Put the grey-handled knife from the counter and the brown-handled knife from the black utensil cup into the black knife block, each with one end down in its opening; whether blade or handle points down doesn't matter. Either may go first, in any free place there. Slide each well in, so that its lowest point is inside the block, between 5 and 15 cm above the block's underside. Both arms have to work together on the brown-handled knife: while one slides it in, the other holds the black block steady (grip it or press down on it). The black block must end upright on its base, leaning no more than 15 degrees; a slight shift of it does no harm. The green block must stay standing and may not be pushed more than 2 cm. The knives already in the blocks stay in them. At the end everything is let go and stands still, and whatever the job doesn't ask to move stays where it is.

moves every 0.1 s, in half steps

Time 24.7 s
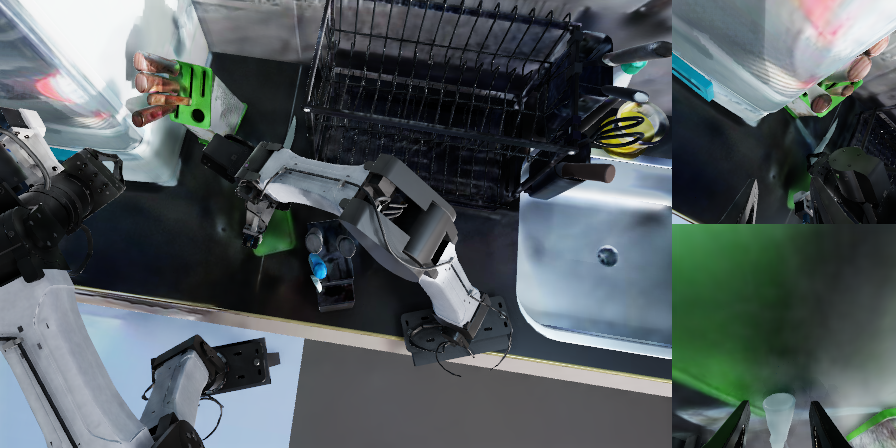C573 R470707326495596529404487526033 L421640310501573569583461540040

R500506502500502502460
R500504500500502500479
R502504498498502500479
R505504497498500498479
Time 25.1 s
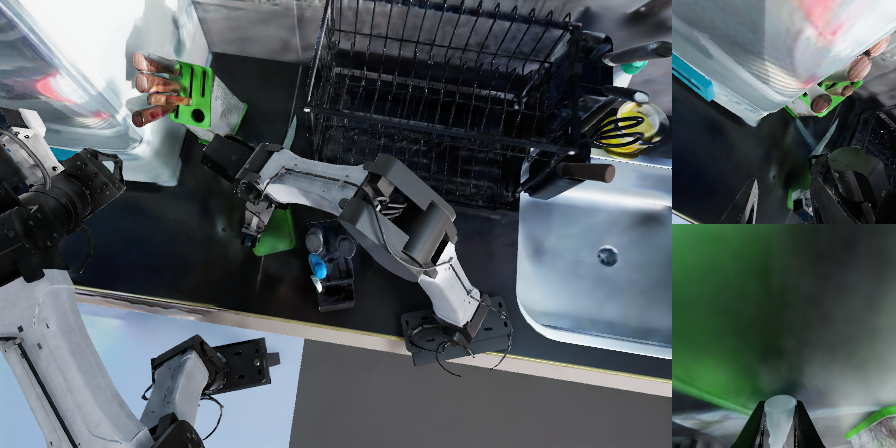C573 R469707327494595530405486527021 L421640310501573569583461540040

R502474498496502501490
R500446498493504505490
R491398493489512519490
R480352487485520532490
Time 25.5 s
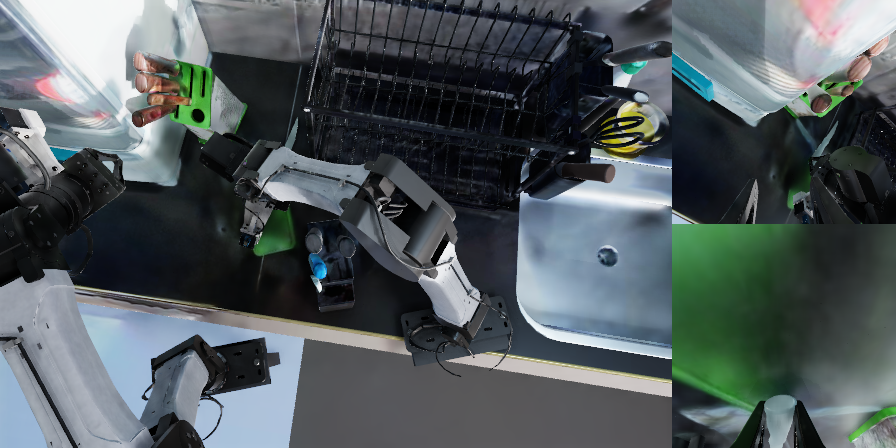C573 R469706325495596527405487528021 L421640310501573569583461540040

R471316480485528548490
R466294471486534557490
R463302448487536559490
R462320430488538555490
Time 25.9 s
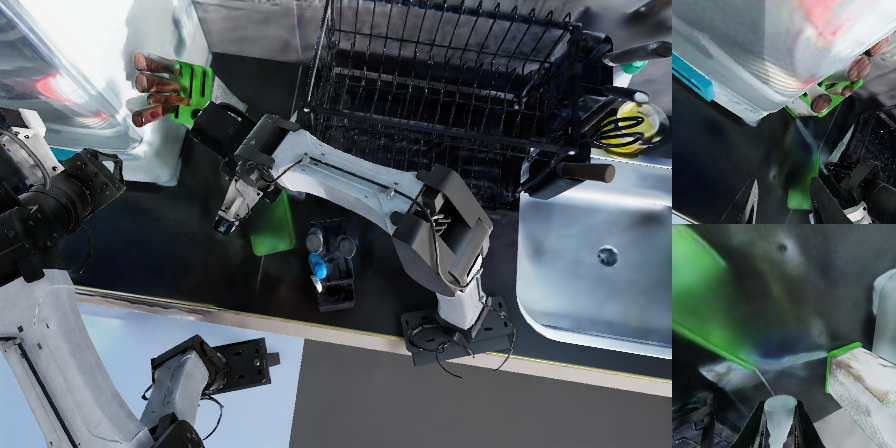C573 R465683322478595523415470544021 L421640310501573569583461540040

R461340409490540553490
R456344397494540554490
R468340398498544558490
R485336407499548561490
